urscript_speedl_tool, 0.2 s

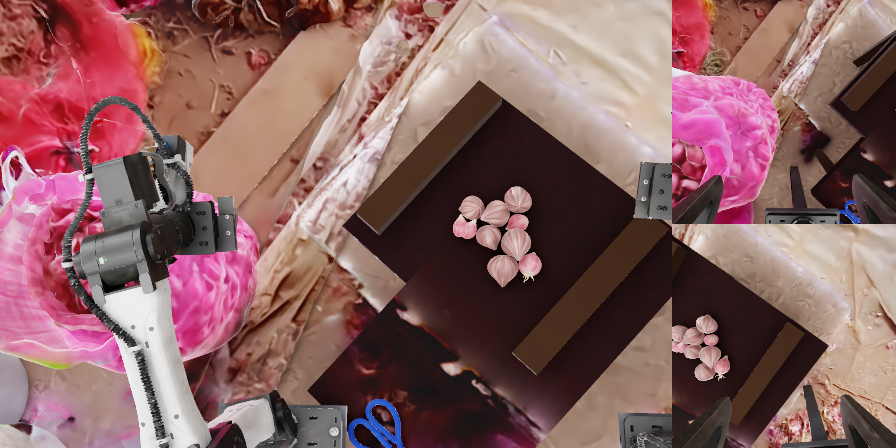R 253 1019 294, 1 95 30, 99 4 -15, 78. L -368 957 278, 1 91 42, 100 0 -2, 94. Camera 1280, -18 95 26, 98 19 0

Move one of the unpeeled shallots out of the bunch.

speedl(in_tool([-0.009, -0.115, 0.082, -0.05, -0.17, 0.16]), a=5) # right
rq_move(51) # right
speedl(in_tool([0.000, 0.000, 0.000, 0.00, 0.00, 0.00]), a=5) # left
rq_move(0) # left
